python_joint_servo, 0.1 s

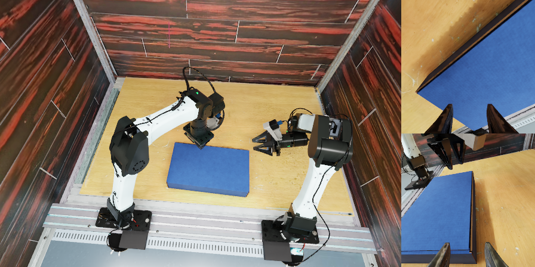R joints -8 122 74 -79 -72 -117, 312 -186 111, -6 97 -25, 98 1 -19, 40. L joints -43 114 104 -80 0 0, 279 49 140, -1 1 -100, -68 -73 0, 39. Camera -159 16 883, 55 3 -84, 7 -100 1
right.servo_j([-0.141, 2.125, 1.290, -1.377, -1.259, -2.046])
right.gripper.move(0.040)
left.servo_j([-0.746, 1.993, 1.809, -1.393, -0.001, 0.004])
left.gripper.move(0.039)

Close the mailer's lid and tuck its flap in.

finish()
